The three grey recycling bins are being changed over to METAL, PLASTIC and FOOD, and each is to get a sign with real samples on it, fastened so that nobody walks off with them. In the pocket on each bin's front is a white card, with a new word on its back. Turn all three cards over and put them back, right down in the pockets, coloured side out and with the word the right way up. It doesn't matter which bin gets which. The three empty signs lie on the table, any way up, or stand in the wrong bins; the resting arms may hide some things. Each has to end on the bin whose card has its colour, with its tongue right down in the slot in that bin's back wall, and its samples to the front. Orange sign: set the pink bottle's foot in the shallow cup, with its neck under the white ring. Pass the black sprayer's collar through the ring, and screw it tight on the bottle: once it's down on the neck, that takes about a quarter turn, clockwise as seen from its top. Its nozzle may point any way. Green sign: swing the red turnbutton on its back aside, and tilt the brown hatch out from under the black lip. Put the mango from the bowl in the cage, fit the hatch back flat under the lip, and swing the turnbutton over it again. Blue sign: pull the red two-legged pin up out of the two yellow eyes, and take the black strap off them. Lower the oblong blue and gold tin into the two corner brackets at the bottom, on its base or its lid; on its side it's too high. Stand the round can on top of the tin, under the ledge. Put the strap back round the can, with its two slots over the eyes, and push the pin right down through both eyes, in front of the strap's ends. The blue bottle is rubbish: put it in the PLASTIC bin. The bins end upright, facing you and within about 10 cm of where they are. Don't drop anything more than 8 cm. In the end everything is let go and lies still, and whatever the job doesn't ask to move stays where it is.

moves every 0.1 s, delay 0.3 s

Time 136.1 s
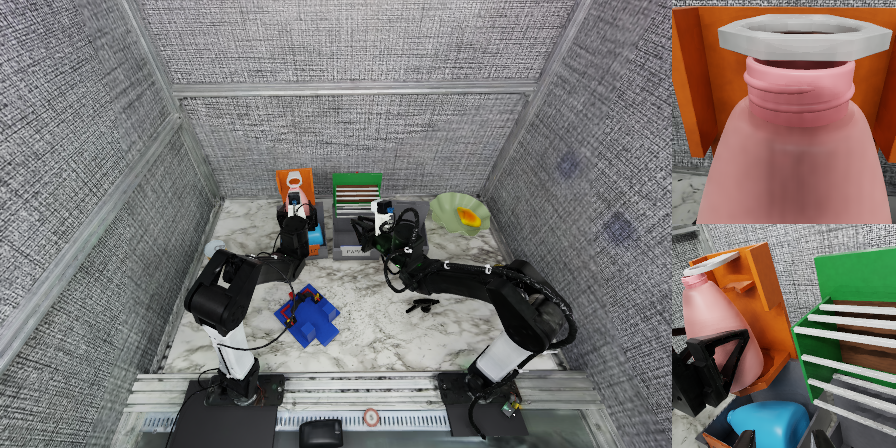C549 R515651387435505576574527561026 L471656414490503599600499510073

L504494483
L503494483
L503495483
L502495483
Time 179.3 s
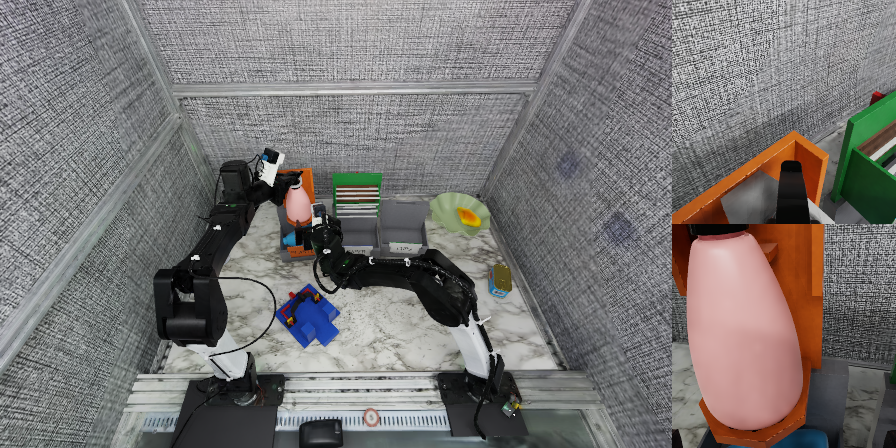C549 R477663398474509596596509526093 L473631414566523572573501432013

R488505516508516498500 L497520498492514502490
R493503521507515498500 L497519498492515502490
R498496527506512499500 L497518499492516502490
R502497527503508498500 L496518499493514502490
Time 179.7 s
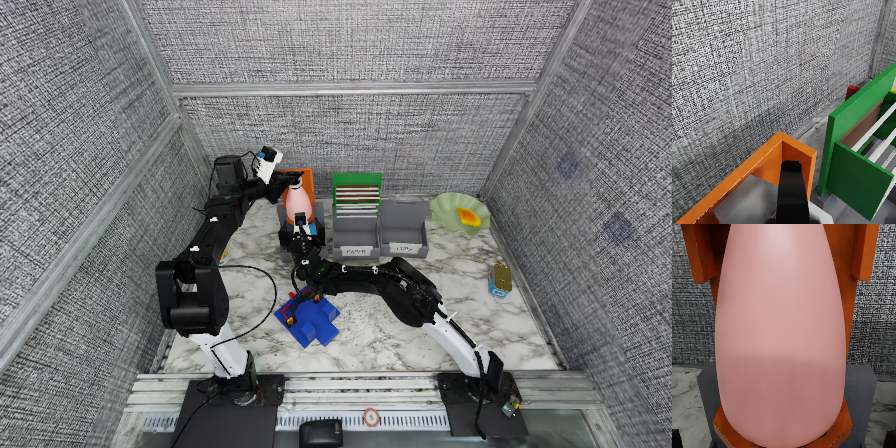C549 R469668401486501599599505514093 L473631414575524562564502423013

R507498525501505497500 L496517499493512503490
R509499521500504497500 L496517499494507503490
R507502519499503497500 L496517499494505503490
R503505516498502497500 L496517500494503503490
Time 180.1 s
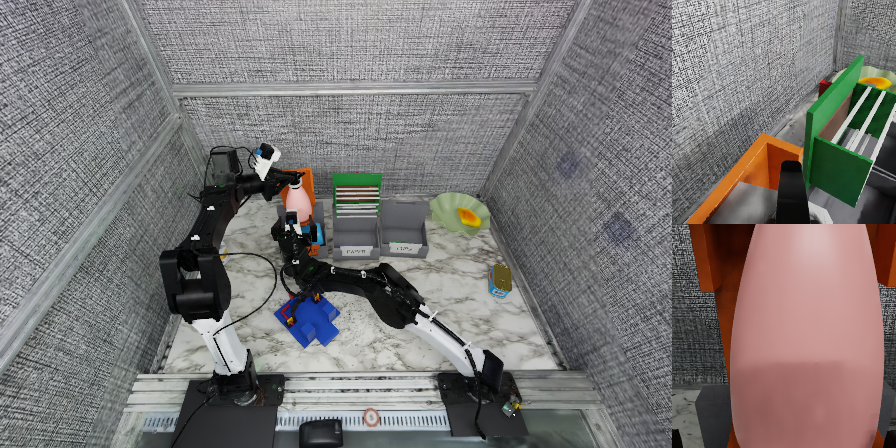C549 R466666408493494600600506507093 L473631413585525546548502412013

R500507515498501496500 L496516501494503502490
R501507515498501496500 L496516501493503502490
R502507515498501497500 L495516502493502502490
R502506516499501497500 L495516502493502503490
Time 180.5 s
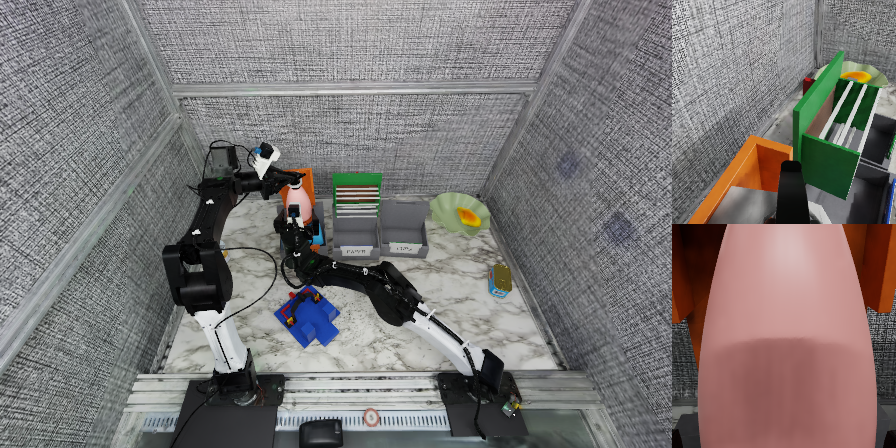C549 R467665412495494600600507505093 L473631413588525540541503409013

R502506515499500497500 L495516502494502503490
R501506512499500497500 L495516502494500503490
R501507508498500496500 L495516501494498503490
R500505506498500497500 L495516502494497503490
